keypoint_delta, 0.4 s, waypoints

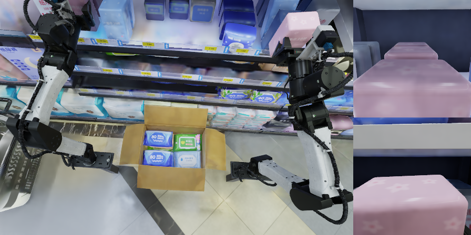R 356 402 440, 1 -27 96, 100 -1 -1, 74. L -348 468 647, 8 -14 99, 100 0 -8, 74. Camera 966, 1 92 39, 100 -2 0

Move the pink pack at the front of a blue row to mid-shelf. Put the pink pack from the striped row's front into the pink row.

R444504501522491502502493494 L500499513485490500507490496
